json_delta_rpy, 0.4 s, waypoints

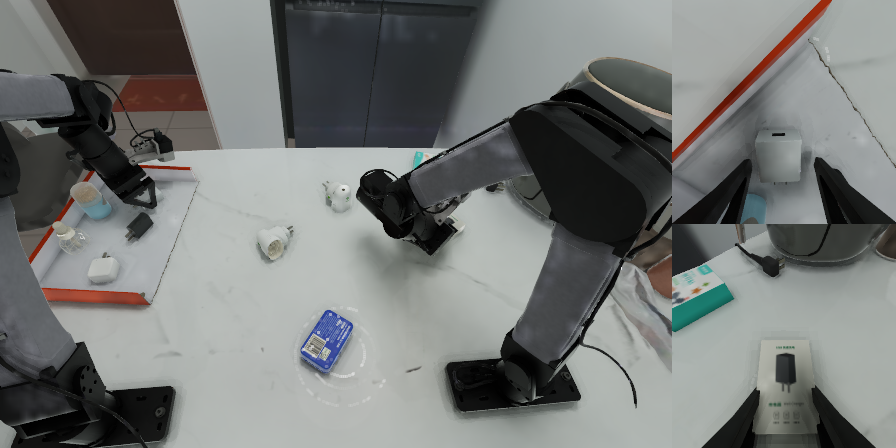R 300 -275 24, 37 -66 -65, -86 -51 2, 47. L 424 357 28, 9 -13 -99, -73 -68 2, 68. Camera -84 -2 563, 60 -8 -79, -9 -100 4

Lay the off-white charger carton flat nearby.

{"right": {"position": {"x": 0.3, "y": 0.2, "z": -0.3}}, "left": {"position": {"x": 3.8, "y": 1.1, "z": -6.3}, "rotation": {"roll": 0.4, "pitch": -0.8, "yaw": 0.8}, "grip": 0.67}}
